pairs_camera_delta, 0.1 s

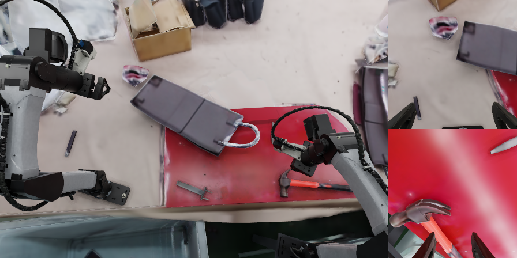R 360 120 787, 0 34 94, 53 -80 29, 44. L -310 -134 696, 17 -6 98, 95 29 -15, 93. Camera 884, -2 -37 -93

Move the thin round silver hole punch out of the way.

R: position x=-18 y=-55 z=+25 rotation rx=+4.3 ry=+7.4 rz=+24.1 grip=-2
